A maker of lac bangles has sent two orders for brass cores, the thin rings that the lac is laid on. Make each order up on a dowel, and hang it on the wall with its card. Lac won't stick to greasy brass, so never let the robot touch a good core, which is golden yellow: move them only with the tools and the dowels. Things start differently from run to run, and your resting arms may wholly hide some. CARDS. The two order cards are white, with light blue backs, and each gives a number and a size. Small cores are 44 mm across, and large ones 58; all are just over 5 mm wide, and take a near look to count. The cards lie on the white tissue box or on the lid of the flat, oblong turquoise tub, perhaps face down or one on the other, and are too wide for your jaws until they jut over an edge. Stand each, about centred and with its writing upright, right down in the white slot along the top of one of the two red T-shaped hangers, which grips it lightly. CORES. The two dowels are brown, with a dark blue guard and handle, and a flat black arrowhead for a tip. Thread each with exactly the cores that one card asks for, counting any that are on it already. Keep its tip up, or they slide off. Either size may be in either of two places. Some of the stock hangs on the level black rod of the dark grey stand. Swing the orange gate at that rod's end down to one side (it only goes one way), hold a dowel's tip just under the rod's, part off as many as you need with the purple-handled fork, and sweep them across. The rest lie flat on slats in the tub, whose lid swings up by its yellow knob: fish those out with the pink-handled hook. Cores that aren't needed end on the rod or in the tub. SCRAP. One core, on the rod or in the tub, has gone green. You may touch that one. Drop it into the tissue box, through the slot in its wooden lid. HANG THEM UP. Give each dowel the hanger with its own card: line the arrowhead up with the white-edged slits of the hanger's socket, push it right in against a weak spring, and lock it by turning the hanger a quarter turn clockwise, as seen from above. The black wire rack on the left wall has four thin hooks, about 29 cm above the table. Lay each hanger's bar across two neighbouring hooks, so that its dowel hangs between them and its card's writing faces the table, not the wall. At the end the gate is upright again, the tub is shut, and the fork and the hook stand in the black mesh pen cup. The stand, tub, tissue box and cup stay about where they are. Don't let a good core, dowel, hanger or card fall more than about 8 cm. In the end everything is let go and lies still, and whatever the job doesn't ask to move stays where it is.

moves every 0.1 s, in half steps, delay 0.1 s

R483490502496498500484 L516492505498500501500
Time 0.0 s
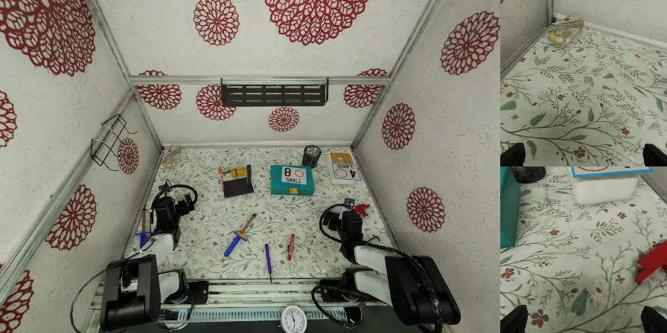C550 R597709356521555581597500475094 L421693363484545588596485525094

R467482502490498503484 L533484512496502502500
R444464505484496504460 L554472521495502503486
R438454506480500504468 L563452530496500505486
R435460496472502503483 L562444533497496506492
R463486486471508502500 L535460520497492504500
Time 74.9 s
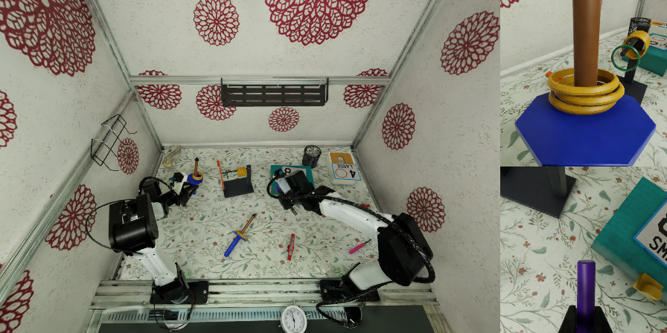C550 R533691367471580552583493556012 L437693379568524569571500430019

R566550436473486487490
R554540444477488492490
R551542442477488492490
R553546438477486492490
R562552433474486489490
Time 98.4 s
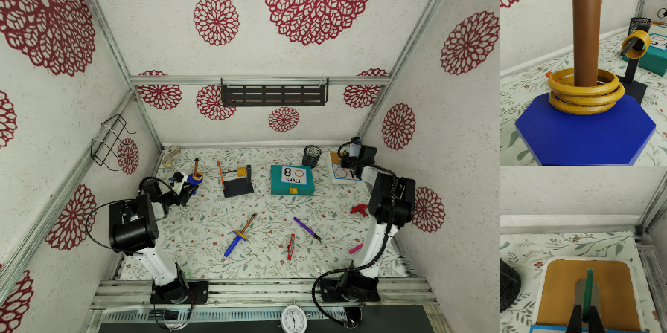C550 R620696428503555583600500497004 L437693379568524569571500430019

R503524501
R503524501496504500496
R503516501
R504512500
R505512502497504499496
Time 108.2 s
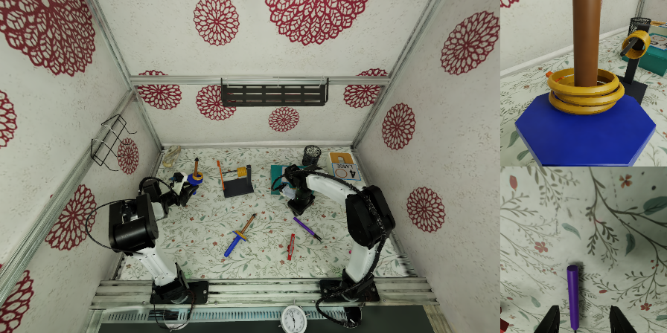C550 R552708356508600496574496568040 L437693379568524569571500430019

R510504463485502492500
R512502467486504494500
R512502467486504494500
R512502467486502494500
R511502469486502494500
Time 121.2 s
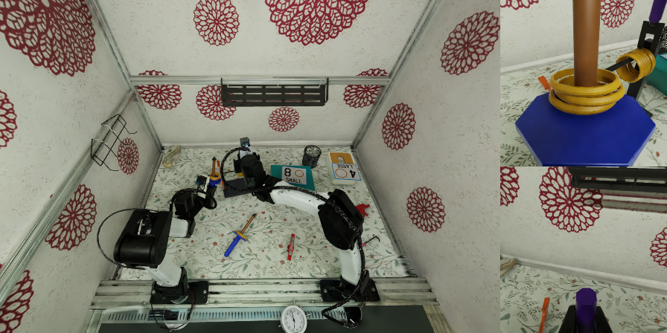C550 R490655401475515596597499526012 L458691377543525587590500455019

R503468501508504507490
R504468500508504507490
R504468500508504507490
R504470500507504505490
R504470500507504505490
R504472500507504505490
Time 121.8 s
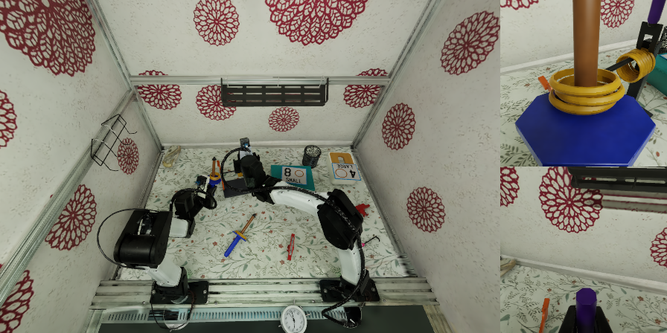C550 R490655401475515596597500525012 L458691377543525587590500455019

R502474499506504503490
R502478499504502503490
R500482500
R500484500
R500484500
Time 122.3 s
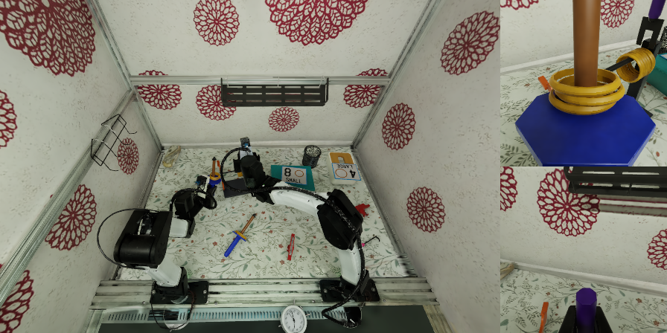C550 R490654401476513596597500524012 L458691377543525587590500455019

R500484500
R500488500
R502492499
R502496499
hold
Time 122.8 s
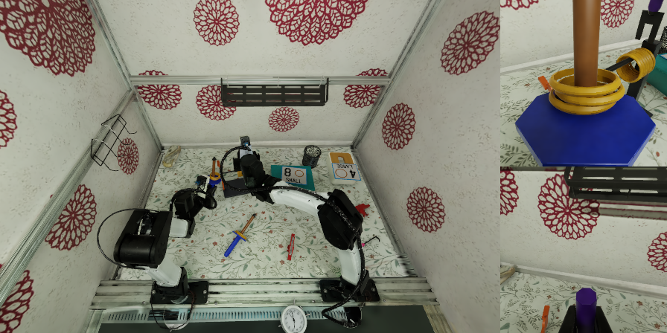C550 R490652401476512596597501524012 L458691377543525587590500455019

hold
hold
R502496499
R502496499
R502494499
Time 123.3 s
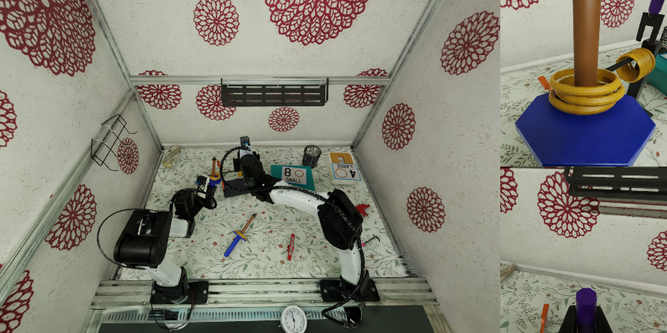C550 R490653401477512596597500524012 L458691377543525587590500455019

R502494499
R502494499
R501494497
R499496498
R500498500
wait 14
R500504500
R500506500
R502510499503500501490
R502516499
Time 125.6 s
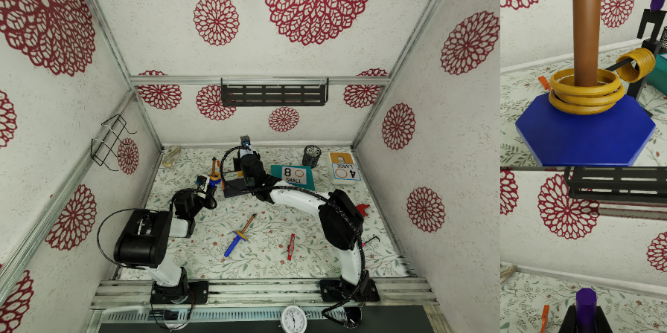C550 R490652401476512596597501524012 L458691377543525587590500455019

R503518501
R503520501
R502518499
R500518500
R502520499
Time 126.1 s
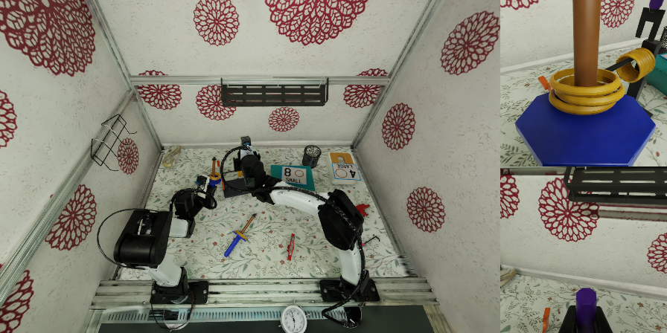C550 R490652401476510597597502524012 L458691377543525587590500455019

R502520499
R500518500
R500512500
R499506503
R498508501
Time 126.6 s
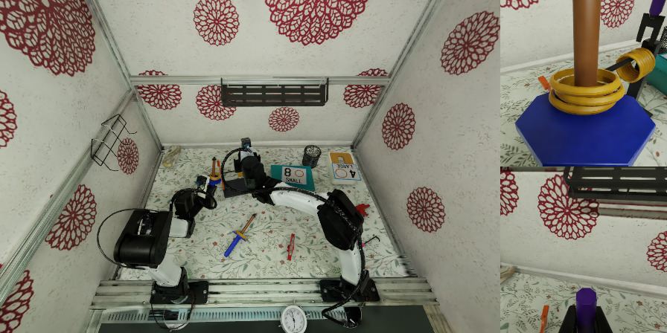C550 R491653401476510597597501524012 L458691377543525587590500455019

R498508501
R498508501
R499508503
R499508503
R498508501
R498508501
R498508501
R499508503
R498510501497502499490
R498510501
R500512500
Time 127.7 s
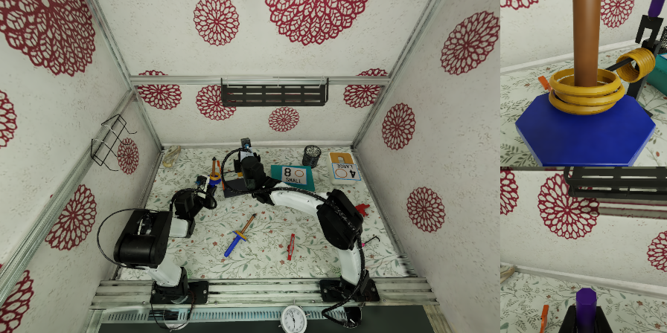C550 R491654401476510597597501524012 L458691377543525587590500455019

R501514502
R501514502497502499490
R501516502
R503510501
R503506501
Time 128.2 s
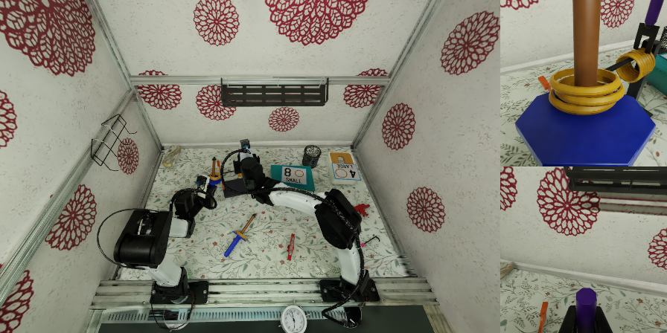C550 R490656401476512596597500524012 L458691377543525587590500455019

R504504500
R504504500
R504504500
R504504500
R503504501
R503504501
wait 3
R502502499
R502504499
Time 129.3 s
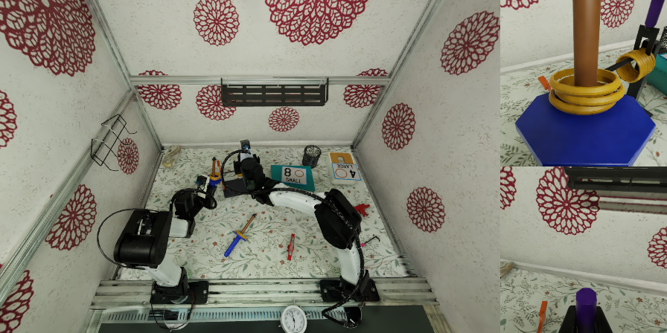C550 R491657401477512597597500523012 L458691377543525587590500455019

R502508499
R502512499501502502490
R500512500
R500510500
R499504498
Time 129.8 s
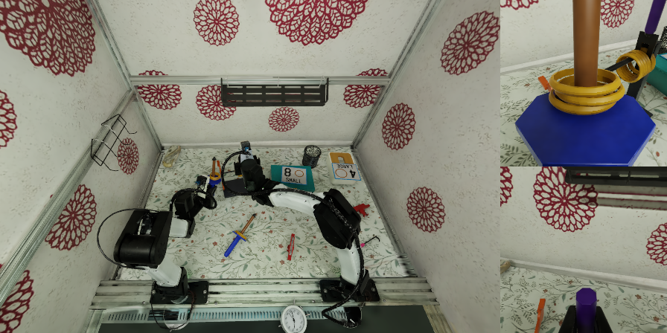C550 R491659401478513597597500522012 L458691377543525587590500455019

R499498498
R497494499
R497494499
R497494499
R497494499
R497494499
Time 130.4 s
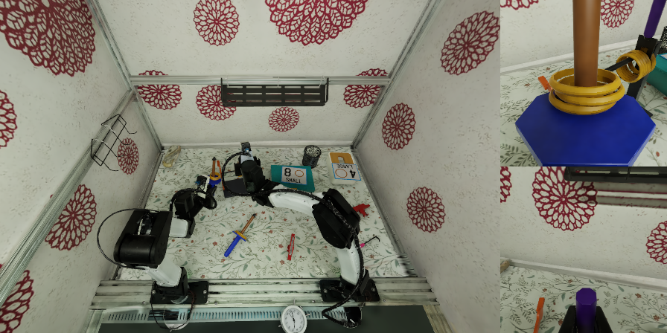C550 R491660401478512597598500522012 L458691377543525587590500455019

R497496499
hold
hold
hold
hold
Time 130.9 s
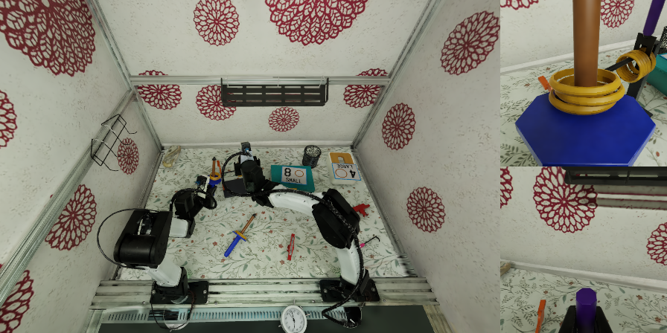C550 R491659401478511597598501522012 L458691377543525587590500455019

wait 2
R500504500
R500506500
R498512501
R497516499
R495518498
R492516497498498501490
R489508497
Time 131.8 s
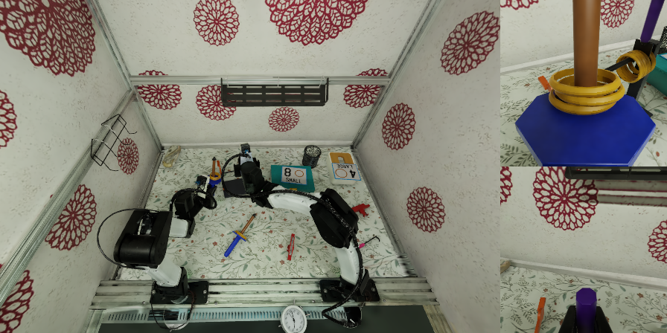C550 R490662401478512597598501522012 L458691377543525587590500455019

R485504497
R482502496
R478500496
R478498496
R480498497
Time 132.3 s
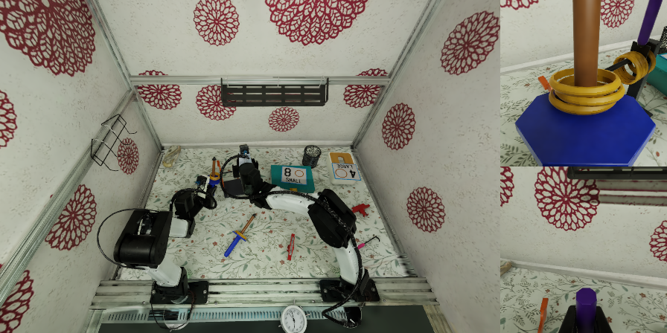C550 R488662400478511597598502522012 L458691377543525587590500455019

R487498498
R491498500
R494498501
R494498501
R494498501
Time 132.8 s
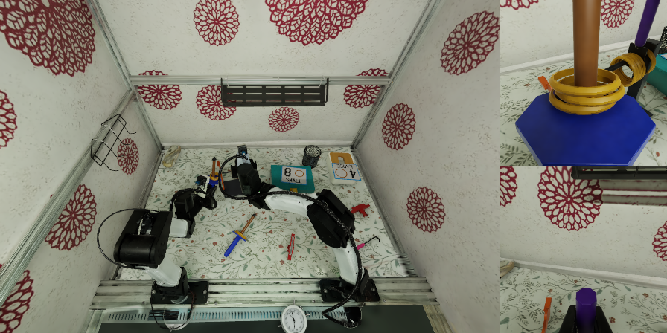C550 R488662400478511597597502522012 L458691377543525587590500455019

R496498500
R496498500
hold
hold
hold
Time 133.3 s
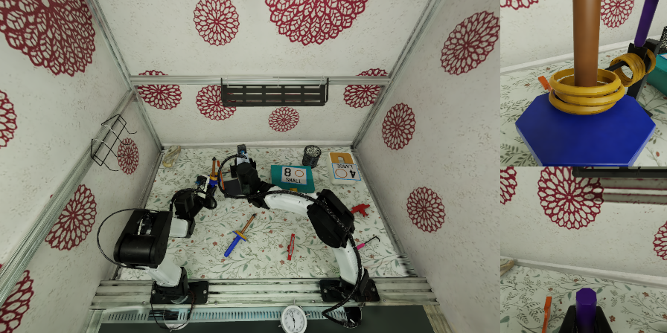C550 R487662400478512597597501522012 L458691377543525587590500455019

hold
L492500502496504505490
L486498503493510508490
L473496505486522516490
L463492511484530525490
L459502508477538530490
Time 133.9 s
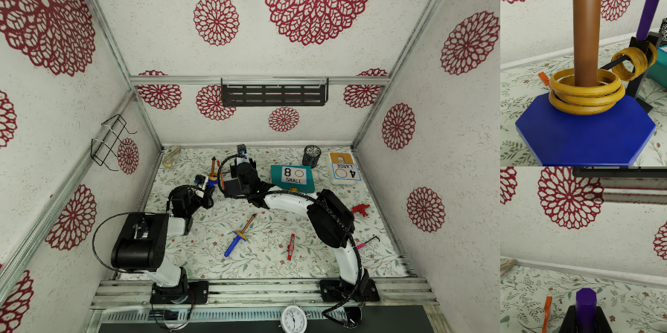C550 R487662400478512597597501522012 L454691377546530584588502452019

L467520497471546531490
L472540485465550532490
L474552477461550529490
L474566473459550529490
L472572468456550528490
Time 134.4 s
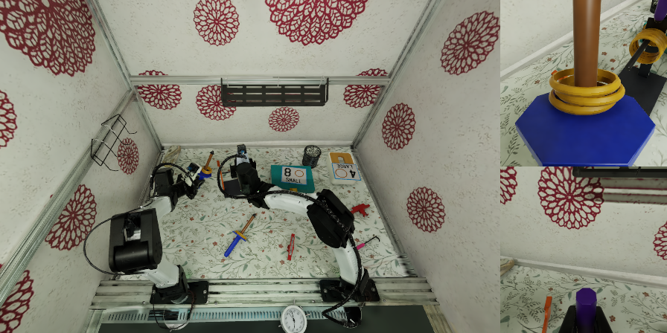C550 R487662400478512597597501522012 L443688383553548570574514435019

L471570466458550527490
L470564464458550524490
L471566461458548524490
L468568460458548524490
L464574458457546525490
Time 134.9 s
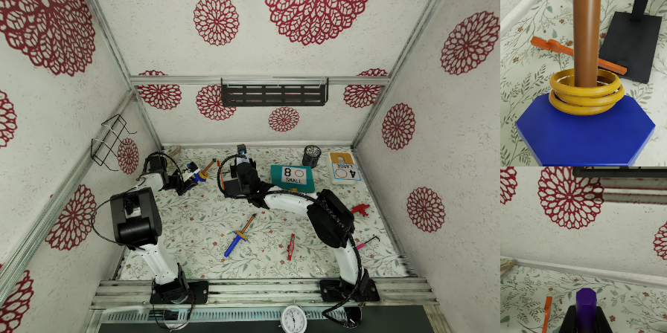C550 R487662400478512597597501522012 L434696385555570546552515416019

L461576455455544526490
L470574455458540522490
L480568454458536520490
L507550458465526511490
L529534460471516504490
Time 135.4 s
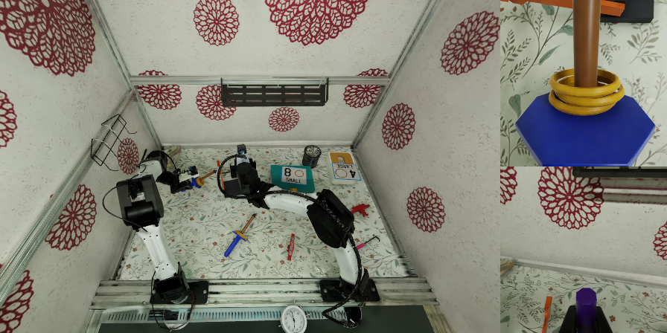C550 R487662400478512597597501522012 L426706387547585523530510405019

L537520463477508499490
L542514469479506495490
L537514471481502494490
L531514473481500494490
L529514473481498494490
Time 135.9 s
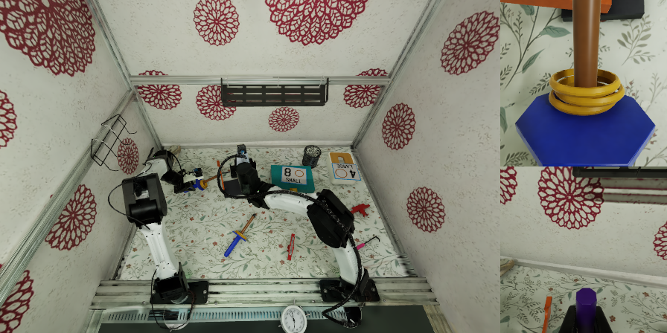C550 R487662400478512597597501522012 L430708386546587518523508403019

L529514473481498494490
L529514473481498494490
L529514473481498494490
L524514472481498494490
L516514471481498494490
